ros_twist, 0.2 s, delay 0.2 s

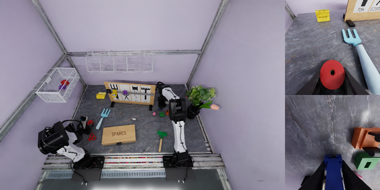R 444 -238 17, -1 0 -100, -100 1 1, 38. L 287 382 13, 83 -22 -51, -26 -97 0, 47. Camera -120 -66 886, 63 0 -77, -1 -100 -1

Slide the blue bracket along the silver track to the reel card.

right_twist: {linear: {x: 0.002, y: 0.002, z: 0.138}, angular: {x: 0.00, y: -0.17, z: 0.02}}
right_gripper: {position: 0.031}
left_twist: {linear: {x: 0.000, y: 0.000, z: 0.134}, angular: {x: 0.02, y: -0.02, z: 0.00}}
left_gripper: {position: 0.041}
